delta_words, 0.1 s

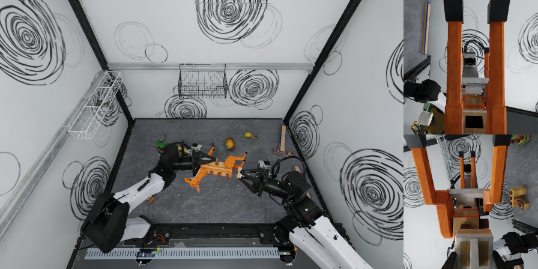R 170 618 299, -89 9 44, -1 97 -23, 30. L 52 621 359, 100 3 5, 2 -97 22, 32. Camera 886, 0 77 64, 100 -1 0

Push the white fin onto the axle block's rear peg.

R up 5 near 1 tipaway 1 close 12 L near 2 tipaway 0 close 14
